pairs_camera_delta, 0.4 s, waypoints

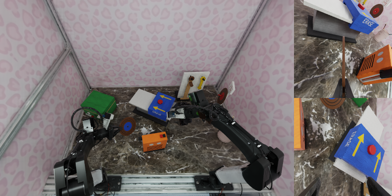R 160 96 779, -55 19 81, -9 -98 17, 75. L -167 187 832, 79 -12 61, 62 14 -77, 4. Camera 887, 0 -64 -77

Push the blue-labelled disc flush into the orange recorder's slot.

R: position x=-47 y=+90 z=-19 rotation rx=-25.1 ry=+0.5 rz=-5.0 grip=+1 | L: position x=-3 y=+46 z=-35 rotation rx=+13.8 ry=+0.5 rz=+25.6 grip=-4
